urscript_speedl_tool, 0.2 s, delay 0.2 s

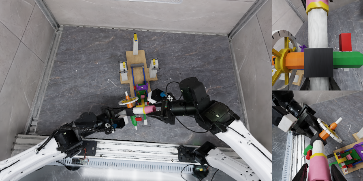R 67 589 134, -82 57 7, 20 18 96, 42. L -41 661 143, 82 34 46, 27 48 -83, 26. Camera 829, 1 94 34, 100 -1 0

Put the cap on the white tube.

speedl(in_tool([0.002, 0.001, -0.002, 0.01, 0.00, 0.01]), a=5) # right
rq_move(212) # right
speedl(in_tool([-0.004, -0.005, 0.000, 0.03, -0.02, -0.01]), a=5) # left
rq_move(223) # left
